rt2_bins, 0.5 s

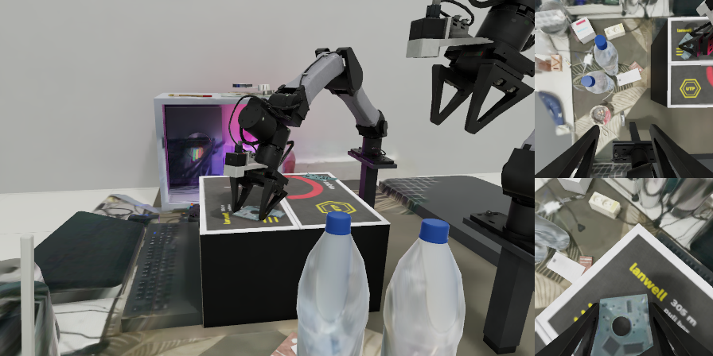R 460 102 224, 38 39 -83, 71 -70 -1, 65. L 213 363 447, 41 -1 -91, -1 -100 1, 69. Camera 543 806 507, -16 -94 -29, -99 16 1

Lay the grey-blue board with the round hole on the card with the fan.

0 128 126 163 127 129 127 190 128 128 128 128 128 128 64
